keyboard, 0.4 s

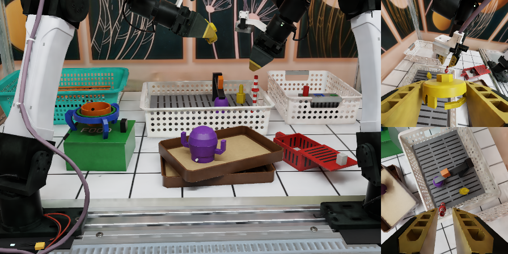R 163 230 1002, -48 86 18, 31 -3 95, 23. L 40 147 998, 91 41 11, 16 -9 -98, 61. Camera 403, 0 37 93, 100 0 0

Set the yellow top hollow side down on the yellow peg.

R> a13 r38 w2 k11 e25 j12 z30 L> x13
